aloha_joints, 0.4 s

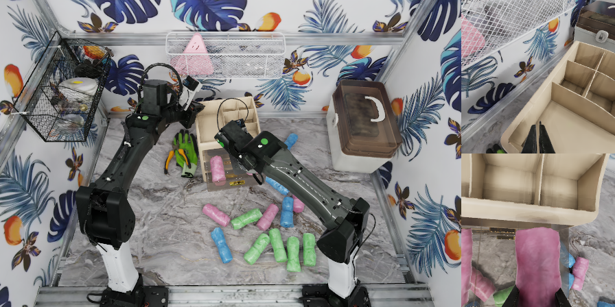R joints 46 113 120 -75 27 27, 362 -41 246, 54 -8 -84, 18 -96 21, 28. L joints -12 111 106 -23 31 19, 532 113 296, 63 -64 -44, -73 -69 -4, 5. Camera -86 26 944, 56 -1 -83, -1 -100 1
[-0.201, 1.939, 1.843, -0.407, 0.538, 0.326, 0.05, 0.802, 1.965, 2.087, -1.314, 0.474, 0.463, 0.30]

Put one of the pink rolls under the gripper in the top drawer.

[-0.200, 1.956, 1.838, -0.484, 0.529, 0.326, 0.06, 0.801, 1.954, 2.092, -1.304, 0.531, 0.474, 0.24]
